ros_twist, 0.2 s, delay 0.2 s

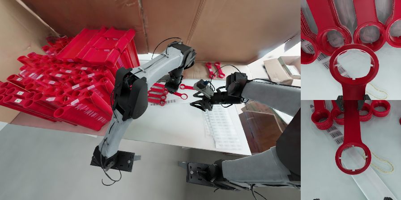R 334 -161 69, 23 73 -64, 93 -35 -6, 62. L 379 -41 77, 0 1 -100, 94 -34 -1, 20. Camera 43 2 551, 48 13 -87, 13 -99 -8

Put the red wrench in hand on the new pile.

right_twist: {linear: {x: 0.000, y: 0.000, z: -0.005}, angular: {x: 0.00, y: -0.03, z: -0.02}}
right_gripper: {position: 0.061}
left_twist: {linear: {x: 0.000, y: 0.000, z: 0.000}, angular: {x: 0.00, y: 0.00, z: 0.00}}
left_gripper: {position: 0.016}
